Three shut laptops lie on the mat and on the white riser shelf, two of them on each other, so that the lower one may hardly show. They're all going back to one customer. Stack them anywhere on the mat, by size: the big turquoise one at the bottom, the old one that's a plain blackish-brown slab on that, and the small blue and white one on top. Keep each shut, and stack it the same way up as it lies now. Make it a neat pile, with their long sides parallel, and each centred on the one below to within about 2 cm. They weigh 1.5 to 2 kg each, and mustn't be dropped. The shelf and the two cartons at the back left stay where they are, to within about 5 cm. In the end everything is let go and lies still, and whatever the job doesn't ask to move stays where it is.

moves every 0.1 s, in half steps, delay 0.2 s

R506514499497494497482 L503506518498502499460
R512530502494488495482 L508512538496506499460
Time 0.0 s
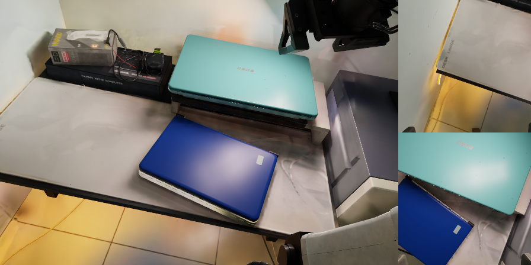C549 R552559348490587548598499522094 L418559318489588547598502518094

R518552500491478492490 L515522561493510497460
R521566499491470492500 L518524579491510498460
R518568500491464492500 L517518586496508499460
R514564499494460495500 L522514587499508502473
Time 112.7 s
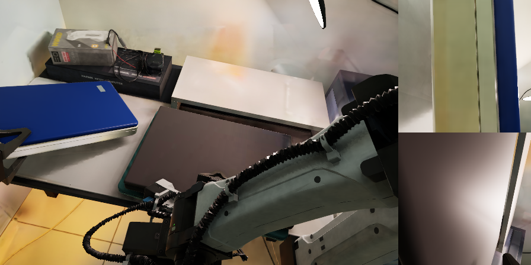C549 R522620319520549585512413548063 L434612333547527584523404517039

R501498467505502491500 L497480507514504509490
R500498462501504493500 L497480507514504509490
R503498458501506493500 L498480509514504509490
R506498461499506492500 L498480509514504509490
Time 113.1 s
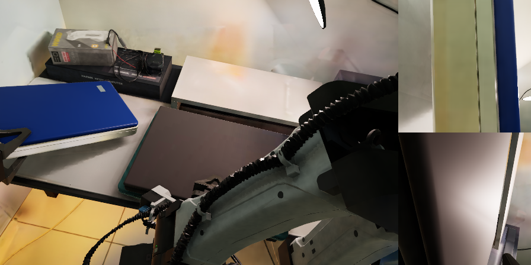C549 R520620314519546587512411544063 L434612333547527584523404517039

R511498470500506490500 L498480509514504509490
R516498477500506490500 L497480507514504509490
R525498482502506481500 L497478507514504509490
R530500483501506477500 L498478509514504509490
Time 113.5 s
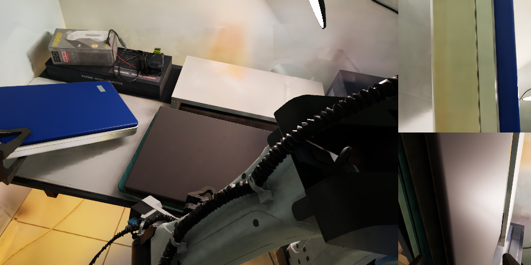C549 R517619309517547587518412544063 L434612333547527584523404517039

R527500483501506477500 L498480509514504509490
R527498483501506477500 L498480509514504509490
R527498483502504476500 L497478507514502509490
R529496490502504476500 L497478507514502509490
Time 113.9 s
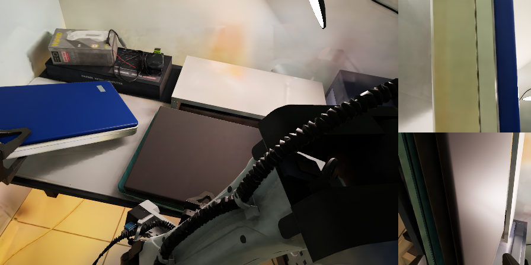C549 R516620306519547586519412544063 L434612333547527584523404517039

R531496497502502476500 L497480507514504509490
R531496500502502476500 L497480507514504509490
R530496501502502476500 L498478509514504509490
R530496501501502473500 L498480509514504509490
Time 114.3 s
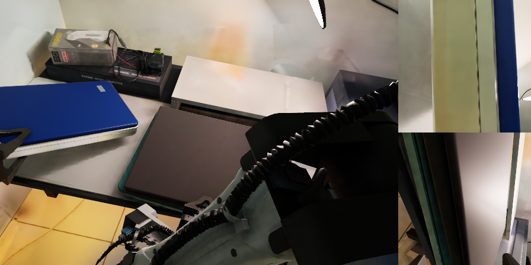C549 R516620305519547586521412544063 L434612333547527584523404517039

R530496501501500473500 L498480509514504509490
R530496501501500473500 L497480507514502509490
R530498501501500473500 L497478507514502509490
R530496501501500473500 L497480507514502509490
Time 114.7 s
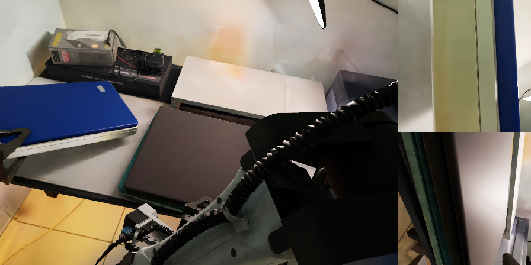C549 R516620305520547586521412544063 L434612333547527584523404517039

R530496501501500473500 L498478509514504509490
R530496501503500474500 L497480507514504509490
R530498501503500474500 L497480507514502509490
R529498503503500474500 L498480509514504509490
R529498503501500473500 L498478509514504509490
R529496503501500473500 L497478507514502509490
R529496503501500473500 L497480507514502509490
R529496503501500473500 L497480507514502509490
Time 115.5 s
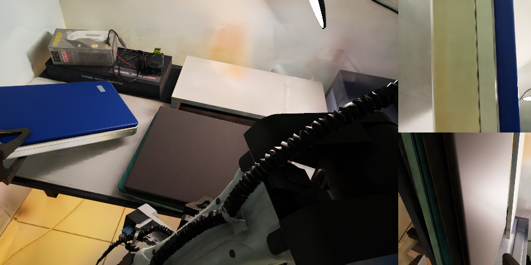C549 R516620305520547586520412543063 L434612333547527584523404517039

R529496503501500473500 L497480507514502509490
R529496503501500473500 L497480507514504509490
R527496501501500477500 L498480509514504509490
R520498501501498483500 L498478509514504509490
R514498501500498487500 L498478509514504509490
R512500502500498490500 L497478507514502509490
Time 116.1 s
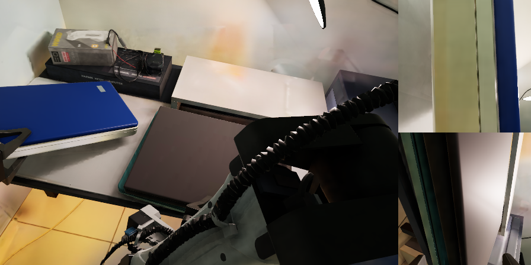C549 R518619305523545586515411543063 L434612333547527584523404517039

R512500502500498490500 L497478507514502509490
R512500502500498490500 L497478507514502509490
R508496496496500492500 L495468509514504509490
R505492491492504494500 L492460509514506509490
R503470487486506499500 L490438510513510506490
R501448483478508505500 L487414510513514506490
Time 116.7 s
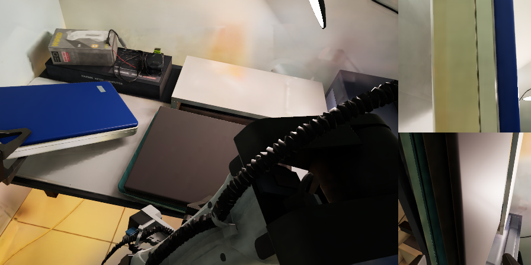C549 R519619305525546585514411543063 L434612333548527584523404518039

R506416489470506509500 L485390509516516505490
R515392497465504508500 L489376507522520505490
R526400509465510502531 L515386494523530501490
R537418515465516495531 L542404483518542494490
